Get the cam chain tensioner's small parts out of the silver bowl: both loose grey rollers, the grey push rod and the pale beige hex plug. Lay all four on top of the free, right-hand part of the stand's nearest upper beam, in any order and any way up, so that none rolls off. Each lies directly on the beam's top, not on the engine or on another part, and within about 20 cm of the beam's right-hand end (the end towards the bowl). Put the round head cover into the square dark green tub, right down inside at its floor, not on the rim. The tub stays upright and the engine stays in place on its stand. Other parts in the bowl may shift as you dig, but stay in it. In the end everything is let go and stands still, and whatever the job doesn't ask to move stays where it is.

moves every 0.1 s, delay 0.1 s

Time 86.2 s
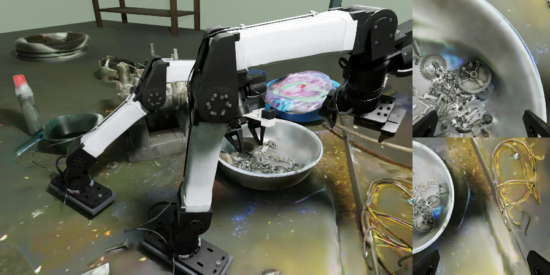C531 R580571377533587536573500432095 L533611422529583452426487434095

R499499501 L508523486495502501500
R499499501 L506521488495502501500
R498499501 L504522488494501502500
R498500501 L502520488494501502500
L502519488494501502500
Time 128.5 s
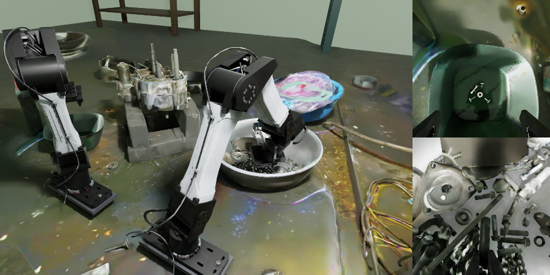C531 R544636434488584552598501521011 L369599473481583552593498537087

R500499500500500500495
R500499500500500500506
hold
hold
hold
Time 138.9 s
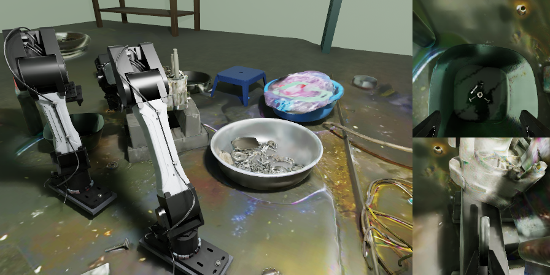C531 R426601480499566575594475522011 L369599473481583552593498537088

R503513497
R503513497
R503513497
R503513497
R503513497
R503513497
R503511497
R503507498
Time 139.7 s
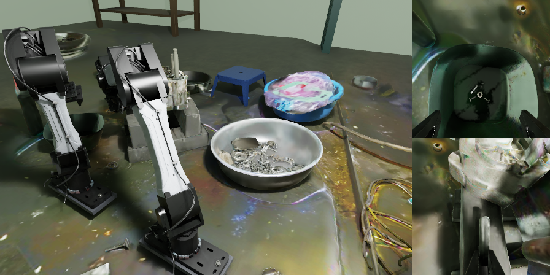C531 R426603480500567574594475523011 L369599473481583552593498537088

R502506498
R500500500500500500500
hold
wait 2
R500500500500500500514
R500500500500500500513
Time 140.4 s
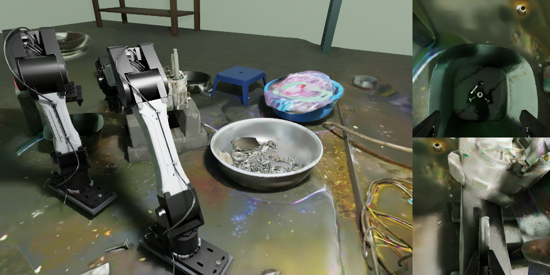C531 R426603480500567575594475522013 L369599473481583552593498537088

R500501500500500500509
R498502498
R498502498
R498502498
R498502498
R498502498
R498502498
R498502498
R498502498
R498502498
R499502499
hold
hold
R499502499
R499502499
R499502499
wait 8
R500494498
R500487497
R501473493
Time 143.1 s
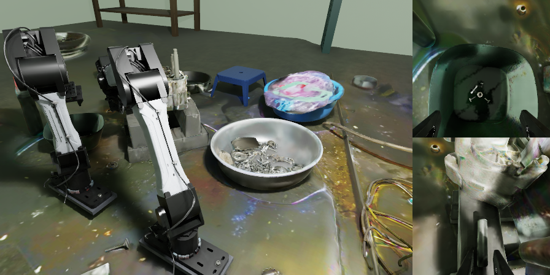C531 R426603480501566575594475521023 L369599473481583552593498537088

R502461489
R506455478501505502500
R508449468504510504500
R511444461507514506500
R512451470508513505500
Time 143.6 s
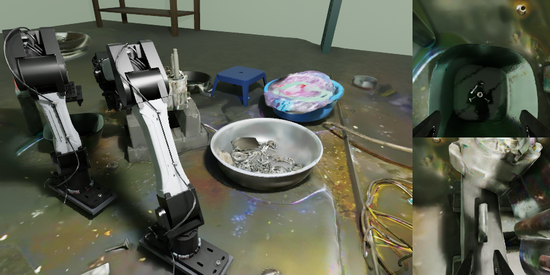C531 R427599473503571571595475521023 L369599473481583552593498537088

R518460471508515504500
R524468469507517503500
R528470462506519503500
R522467471507515503500
R529465476509516505506
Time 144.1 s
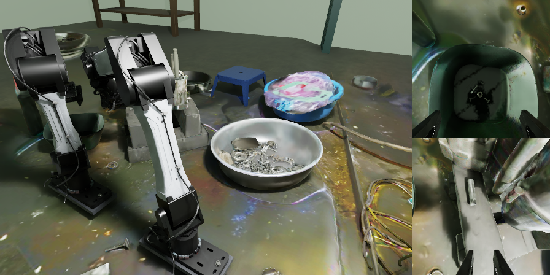C531 R431593459511570570597478507023 L369599473481583552593498537088

R538468478509519505506
R545472475508520504500
R549472481509521504500
R553474486509522504500
R558477490509522504500
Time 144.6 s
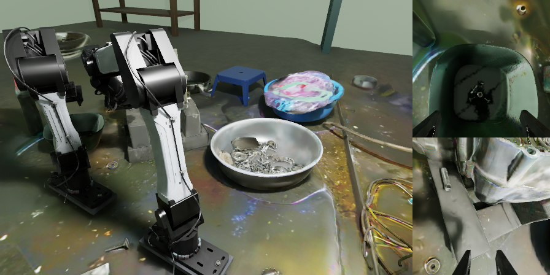C531 R441589450519569569598483489028 L369599473481583552593498537088

R558480494509521504505
R557481495508520503505
R555480498509519503500
R541480498508514502500
R541481498508513502500
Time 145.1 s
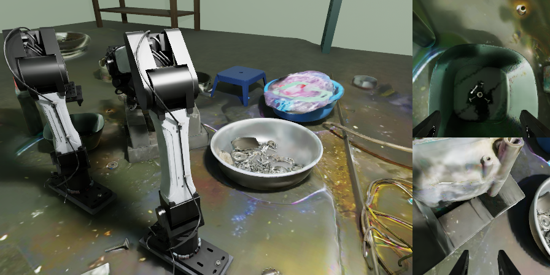C531 R461589448532569565594488467033 L369599473481583552593498537088

R543481499509514502500
R550482499509516503500
R540481499509513502500
R537481500509512503500
R538482501509512503500
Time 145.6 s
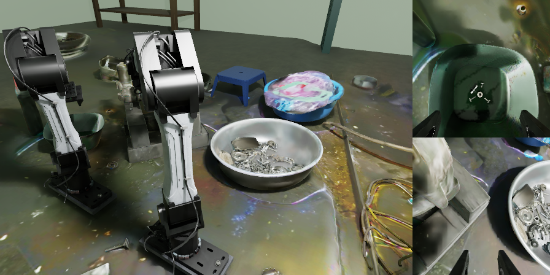C531 R477590448541569559587490451033 L369599473481583552593498537088

R544484502509514504500
R537484501509511503500
R535485502509511503506
R536486503509511503506
R542487504509513503500
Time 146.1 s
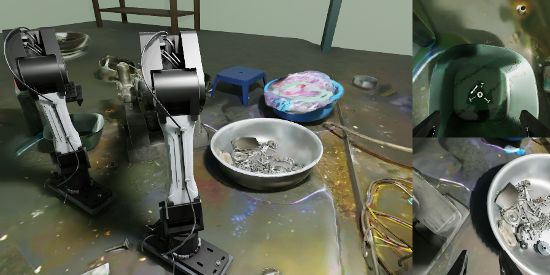C531 R492591448547570554579493439037 L369599473481583552593498537088

R535488504508511502500
R533492505508511502500
R534496506507511503500
R541500508506513503500
R534498506506511502500
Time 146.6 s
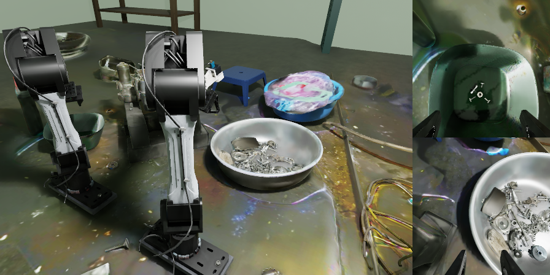C531 R506592448552570549569499427038 L369599473481583552593498537088

R532497509506511501505
R534494512508511501505
R541496515508513502500
R535491513509512501500
R534490515509512500500
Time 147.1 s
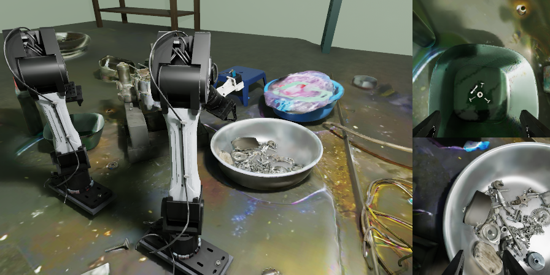C531 R521599449556573539557500418043 L369599473481583552593498537088

R534491516509512500500
R540495518509513501500
R535493514508511500500
R535494513508512500500
R535493516508512500500
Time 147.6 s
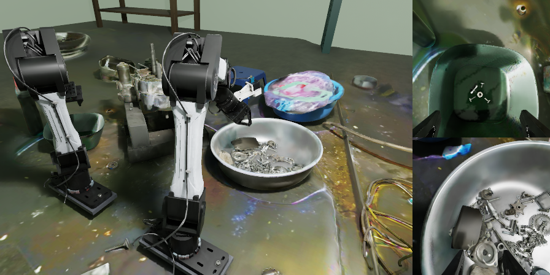C531 R534604452559574531544503410043 L369599473481583552593498537088

R541496518508514500500
R534495513507511499500
R533499511506512500506
R532502513507513500506
R537506517507515500500
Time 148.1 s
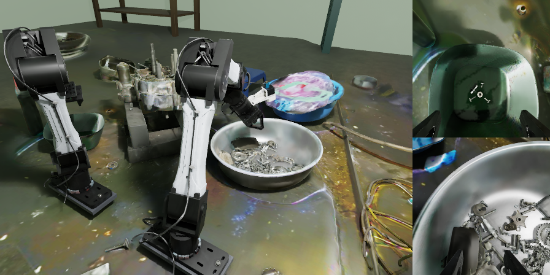C531 R546610456561576525530507405047 L369599473481583552593498537088

R529503510505512500500
R523507509504508499500
R517508509504504497500
R517509512504502497500
R515503511505502496500
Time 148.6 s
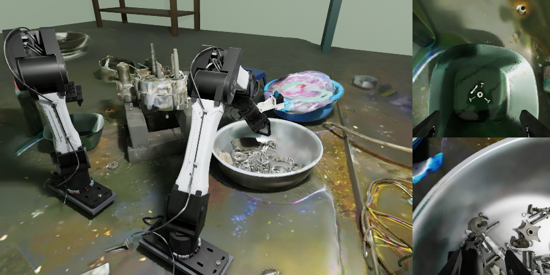C531 R554619460561577520520509402048 L369599473481583552593498537088

R514500511505502496500
R512496512505501496500
R510497512505501496500
R510498511504501496500
R510496510504501496500
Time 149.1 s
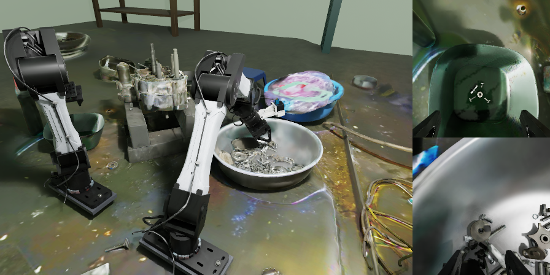C531 R555626461560577520519510402048 L369599473481583552593498537088

R510494510504501496500
R510493510504501496500
R510493510504501496500
R510492509504501496500
R509489509504501496500
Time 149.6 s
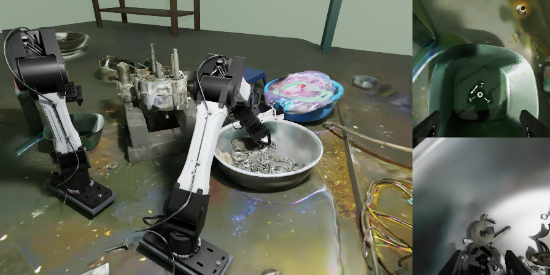C531 R556630462560577520520509402048 L369599473481583552593498537088

R509486508504501496500
R509485507504501496500
R509485507504501496500
R509485507504501496500
R509485507504501496500
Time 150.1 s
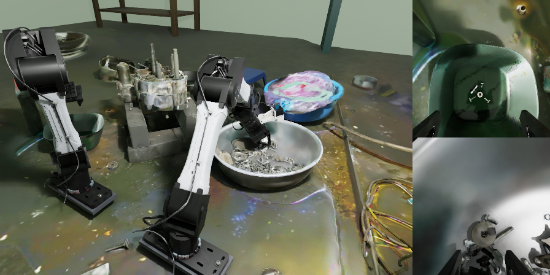C531 R556630463560577520520510402048 L369599473481583552593498537088

R509485506504501496500
R509485506503501496500
R509486506503501496500
R508486505503502496500
R508486505503502496500
R508486505503501496500
R508486505503501496500
R508486505503501496500
R508486505503501496500
R509486505503502496500
R508486505503502496500
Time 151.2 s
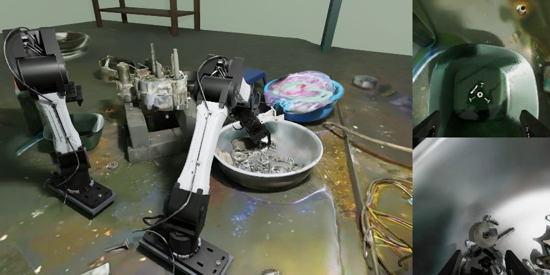C531 R556630463561577521520511403048 L369599473481583552593498537088

R507488504502502496500
R506491501501501497500
R506492500501501497500
R505492500501501497500
R505492500501501497500
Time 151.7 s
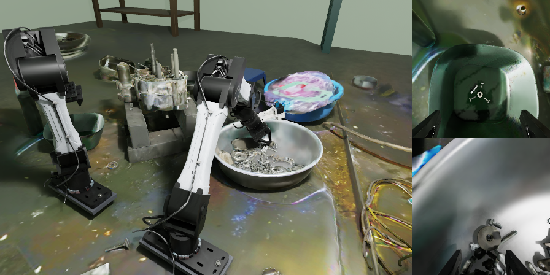C531 R557629465561576522520512403048 L369599473481583552593498537088

R505493500500501497500
R505493499500501497500
R505493499
R507494499
R509496499
R511497499
R512499499500501497495
R512501499500501498495
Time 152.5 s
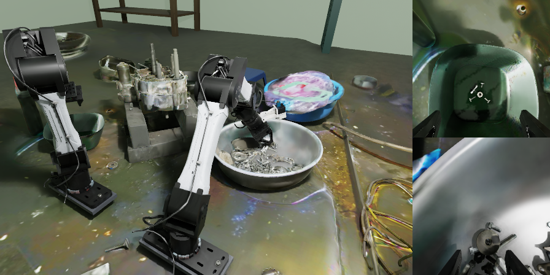C531 R558628464562575522519513403047 L369599473481583552593498537088

R510501500
R509502501
R508503502
R506501503
R505502503
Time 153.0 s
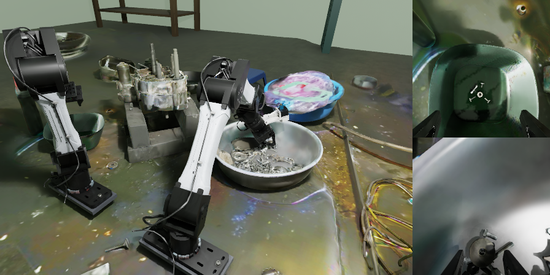C531 R561631463562575521518513402044 L369599473481583552593498537088

R504503503
R504505502
R503508501
R503506501
R502504500
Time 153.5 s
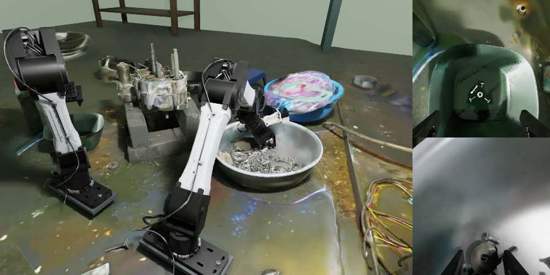C531 R562632464563575522518514403044 L369599473481583552593498537088

R501503499
R501501499
R501501499
R501502498
R501502498
R501502498
R501502498
R501502498
R501502498
R501502498
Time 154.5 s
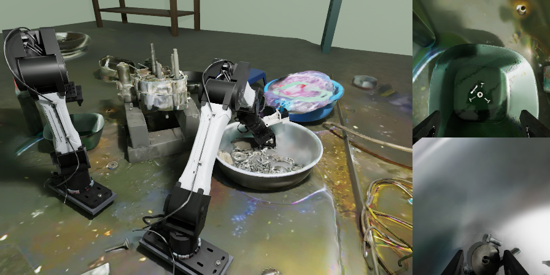C531 R562633465563574522518514403044 L369599473481583552593498537088

R501502498
R501502498
R501502498
R501502498
R500502498
R500502498
R500501498
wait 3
R499501499499500500495
R500502499499500500495
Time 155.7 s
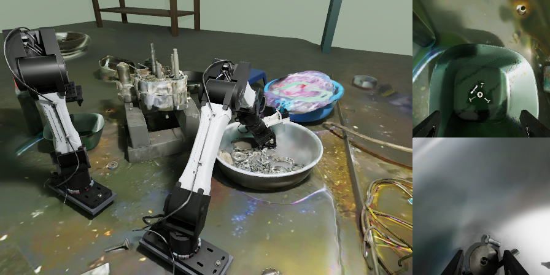C531 R562633464563574522519513403043 L369599473481583552593498537088

R500501499499500499492
R500501499500500500492
R500501499500500500492
R500500499500500499492
R500499500500500499492
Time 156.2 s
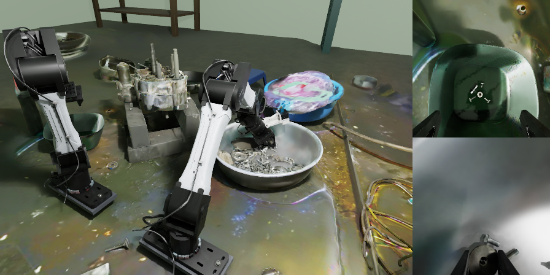C531 R562634464563575522519513403030 L369599473481583552593498537088

R500499500500500500492
R500499500499500500495
R500499500499500500495
R499493498499498499506
R498487497499496499500
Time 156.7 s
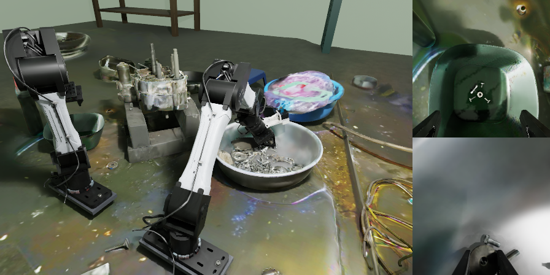C531 R562634464563574522519513403029 L369599473481583552593498537088

R496475495500492498500
R493463492500489498500
R486446491501484498500
R480431495503479496500
R465427498505475495500
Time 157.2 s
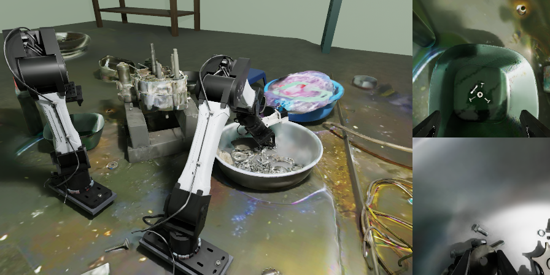C531 R559629459561575525530508405029 L369599473481583552593498537088

R452432499505473494500
R448447500504474495500
R447458504503476496500
R451464504503479497500
R466471503504485497500
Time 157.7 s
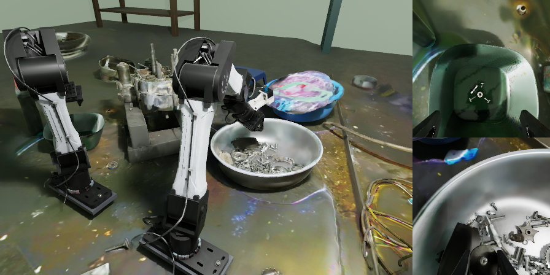C531 R544612456554572543556507417029 L369599473481583552593498537088

R466470501504486497500
R463469500504485497500
R456465500505483497500
R464468501505486498500
R464470500504486498500
